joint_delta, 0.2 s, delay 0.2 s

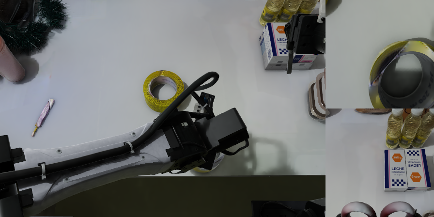R joints 12 71 69 -40 10 7, 360 -299 268, 75 -5 -66, -6 -100 1, 60. L joints -67 115 91 -51 -13 -46, 184 -74 86, 30 -15 -94, -39 -92 2, 61. Camera 9 -7 699, 41 0 -91, -5 -100 -2

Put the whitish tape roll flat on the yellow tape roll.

R500500500500500500459 L516553498524511521501
